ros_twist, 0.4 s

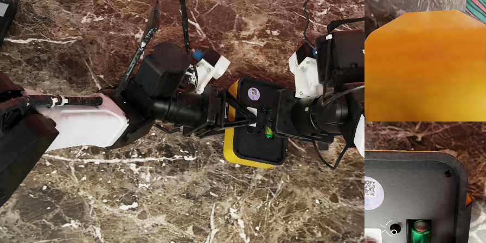R 379 -110 62, 13 37 -92, 14 -93 -35, 22. L 369 -56 46, 14 -91 -38, 6 -37 93, 40. Camera 124 -13 754, 30 8 -95, 25 -97 0

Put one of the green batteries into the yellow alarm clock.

right_twist: {linear: {x: 0.001, y: -0.006, z: 0.044}, angular: {x: -0.04, y: 0.24, z: 0.10}}
right_gripper: {position: 0.021}
left_twist: {linear: {x: 0.000, y: 0.000, z: 0.000}, angular: {x: 0.00, y: 0.00, z: 0.00}}
left_gripper: {position: 0.024}
